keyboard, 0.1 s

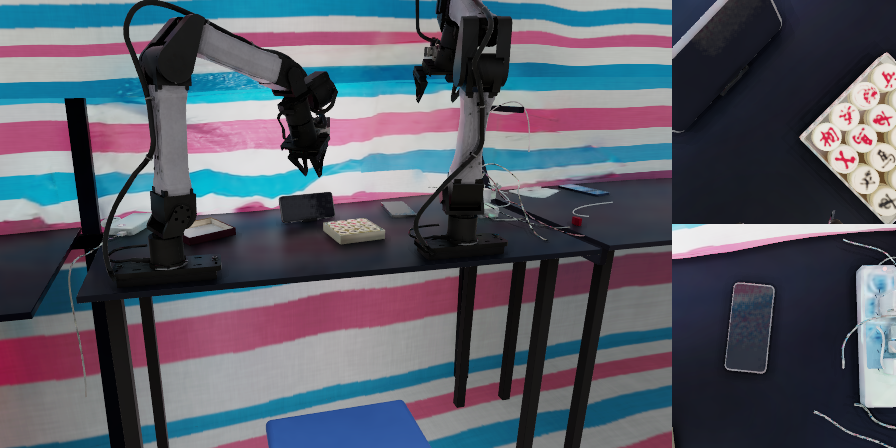R 259 53 1312, -11 87 48, 97 -1 23, 92. L -56 219 1163, 18 89 42, 92 1 -40, 31. Camera 377, 0 29 96, 100 0 0

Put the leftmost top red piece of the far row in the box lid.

L> d6 f11 w3 x1
